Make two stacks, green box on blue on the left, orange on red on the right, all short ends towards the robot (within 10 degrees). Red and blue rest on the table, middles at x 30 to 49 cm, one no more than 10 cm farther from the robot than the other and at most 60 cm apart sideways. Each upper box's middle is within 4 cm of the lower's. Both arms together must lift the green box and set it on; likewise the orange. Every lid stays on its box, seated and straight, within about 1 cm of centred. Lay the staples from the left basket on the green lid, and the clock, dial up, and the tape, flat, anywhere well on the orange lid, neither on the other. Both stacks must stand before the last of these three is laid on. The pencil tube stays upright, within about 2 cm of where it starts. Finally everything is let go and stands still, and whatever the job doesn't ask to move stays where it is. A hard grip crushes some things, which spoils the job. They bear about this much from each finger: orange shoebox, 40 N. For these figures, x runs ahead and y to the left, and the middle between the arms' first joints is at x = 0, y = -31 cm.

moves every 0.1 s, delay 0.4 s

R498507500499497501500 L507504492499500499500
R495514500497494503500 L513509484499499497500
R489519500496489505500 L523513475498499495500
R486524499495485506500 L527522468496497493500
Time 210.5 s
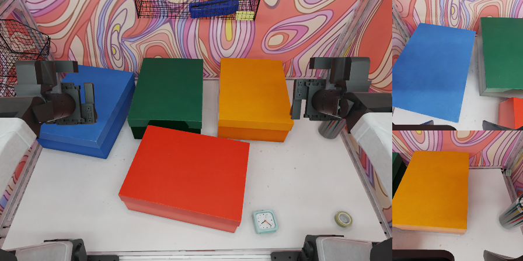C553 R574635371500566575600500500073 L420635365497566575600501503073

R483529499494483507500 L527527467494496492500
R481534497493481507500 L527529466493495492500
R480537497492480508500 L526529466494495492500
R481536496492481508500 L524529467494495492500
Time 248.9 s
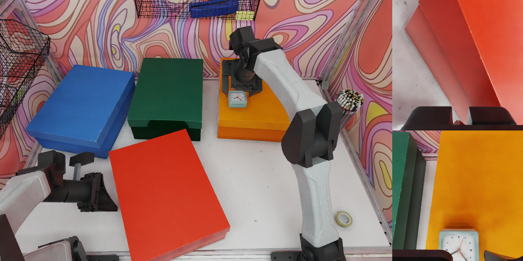C553 R534656408499586551600501501074 L442681317565571526576437483000

R504502499
R503502499
R503500499
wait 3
R499491499501498502500
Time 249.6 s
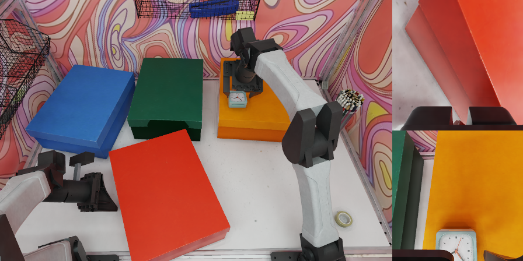C553 R535657408499586550600500501074 L442681317565571526576437483000

R498483498502498502500
R499470496505498501500
R500457494508499500500
R501446494510499501500
R501440493511499501500
R511457488508499502500
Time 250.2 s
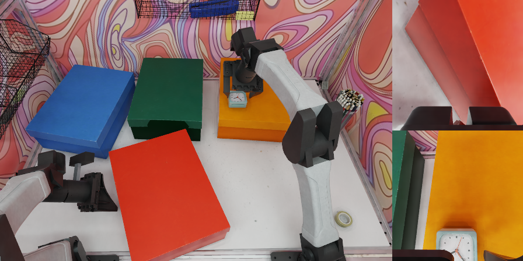C553 R535657407498587549600501501074 L442681317565571526576437483000

R521477481504498501500
R521493480
R525503477498498500500
R525507474498497500500
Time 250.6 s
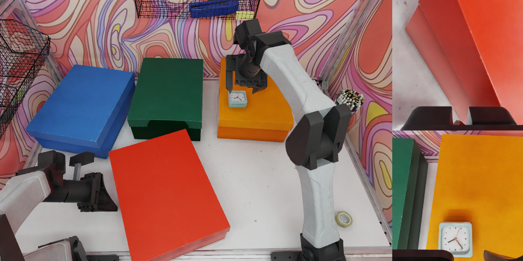C553 R536646405497584554600503502074 L442681317565571526576437483000

R525505468499496501500
R526499468501495501500
R526497467502495501500
R526500467502495501500
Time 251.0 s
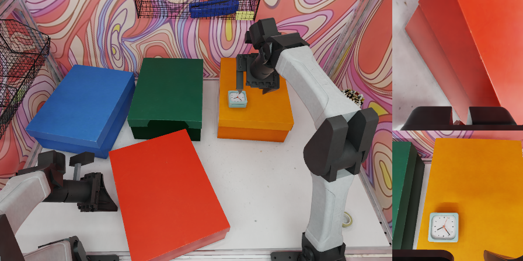C553 R544646397497585553600502502074 L442681317565571526576437483000

R517501477501495500500
R517503478501495500500
R519505476502495501500
R525507468501495501500
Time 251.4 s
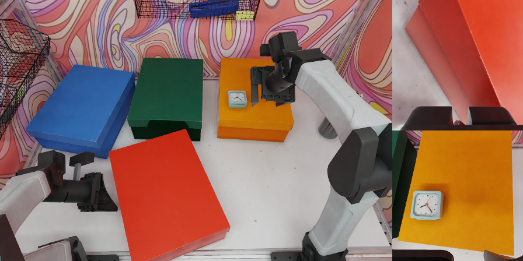C553 R555647385495584554600504505074 L442681317565571526576437483000

R518502478502496500500
R516501479502495500500
R517504476502495501500
R524508469501495501500
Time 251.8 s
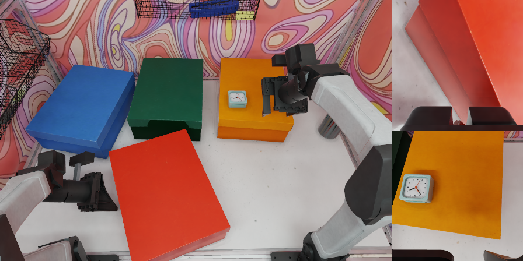C553 R562650378493584554600504506074 L442681317565571526576437483000

R517504479502496501500
R515503479502495501500
R516506476502494501500
R522509469502494501500
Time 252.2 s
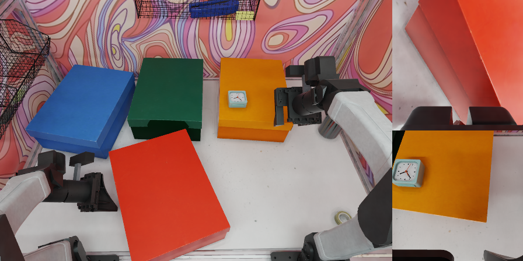C553 R570651369491583556600505508074 L442681317565571526576437483000

R514505479502495501500
R512506479502494501500
R514508475501494502500
R520512468501494501500
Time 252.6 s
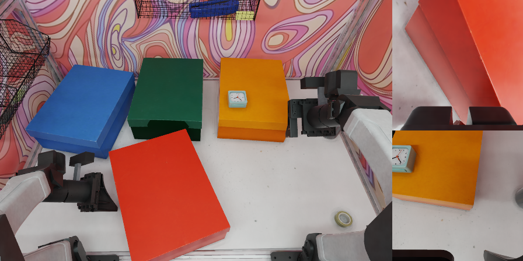C553 R577653361489582557599506510074 L442681317565571526576437483000

R520512466501494501500
R518513465501492501500
R517513467502492501500
R517513467503492500500
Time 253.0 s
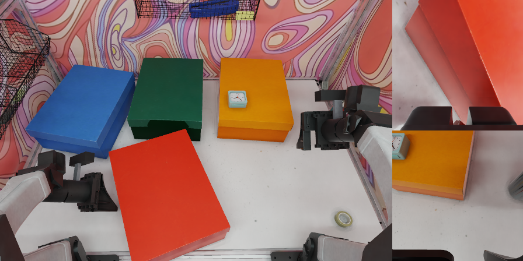C553 R585656352488580559599508511074 L442681317565571526576437483000

R516513467504492500500
R516513468504491499500
R515514470504491499495
R515514470505491499495
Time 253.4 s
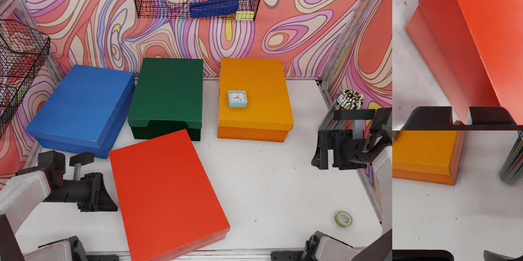C553 R593660339486579559599509511074 L442681317565571526576437483000

R515514471505492498500
R515513472507492497500
R516513471507492497500
R513512477507492497500
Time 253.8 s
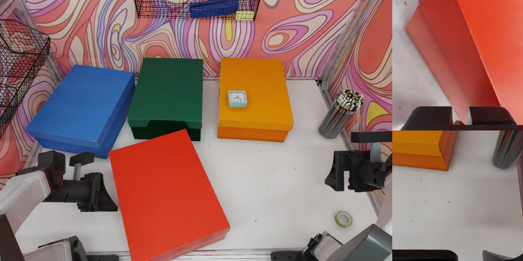C553 R600665327485578561599510512067 L442681317565571526576437483000

R515512477507492496500
R515511475508492495500
R513509479507493495500
R512512484506492494500
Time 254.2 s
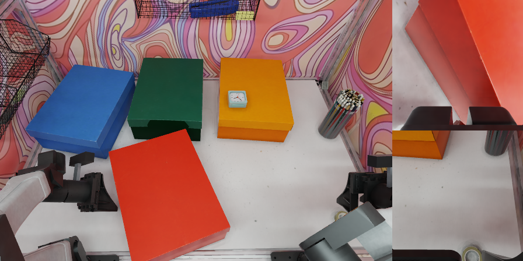C553 R605668318485575564599509512068 L442681317565571526576437483000

R509513487505493495500
R506515488504494497500
R502511492503495498500
R500511497502495499500
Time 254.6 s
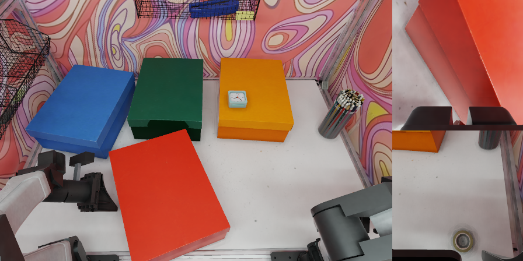C553 R611672309487572569599504514068 L442681317565571526576437483000

R499511499501496500500
R499513500
R500512500500499500500
R499511499
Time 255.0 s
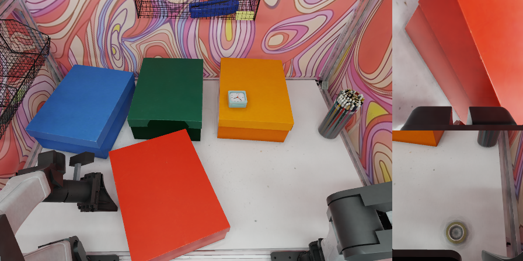C553 R612675306487570570599501517068 L442681317565571526576437483000

R498511499
R499511499499499501500
R499509499
R498506499
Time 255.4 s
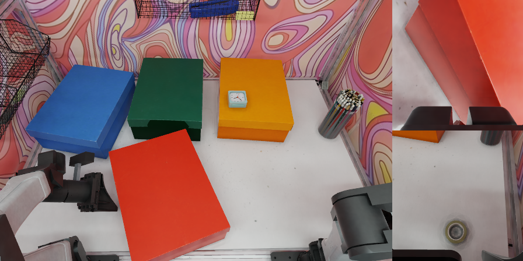C553 R612678306487570570598500519068 L442681317565571526576437483000

R498504499
R498504499
R498504499
R498504499
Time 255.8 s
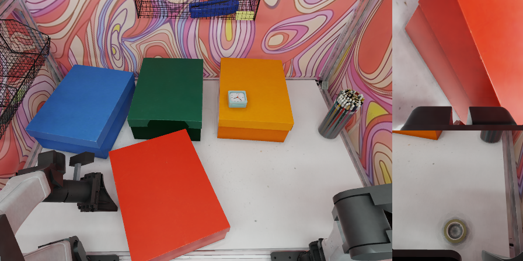C553 R613680306487570570598499519068 L442681317565571526576437483000

R498504499
R498504499
R498503499
R499502499
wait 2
R499504501501500501500
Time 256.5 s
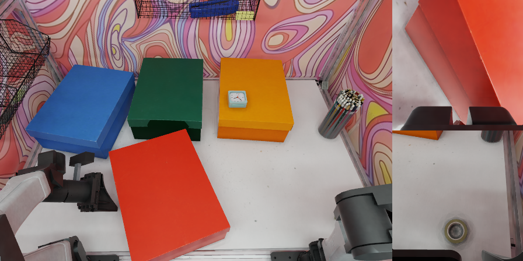C553 R612680306486570570598501519068 L442681317565571526576437483000

R498507503503500501500
R495511507505500502500
R495513511507500502500
R496512515506500501500
R496509517505500501500
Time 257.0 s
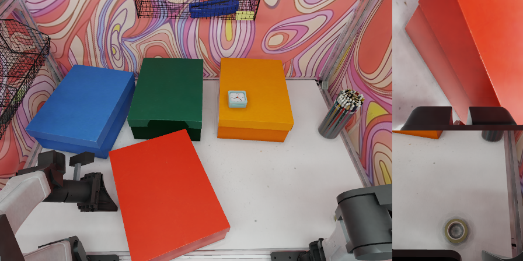C553 R612682306486570570598501519068 L442681317565571526576437483000

R495505515503501502500
R494503513503502504500
R495502511502502504500
R496502511502502503500
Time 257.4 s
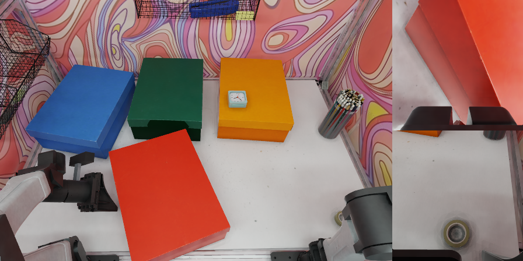C553 R612687309486568572598498521068 L442681317565571526576437483000

R496502511502502503500
R495502510502502503500
R495501509502502503500
R496500509502502503500
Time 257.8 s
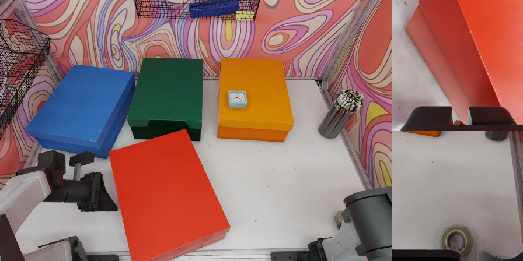C553 R611689311486567573598499520068 L442681317565571526576437483000

R497499507502501502500
R497497506
R497497505501501502489
R498497504501501502489
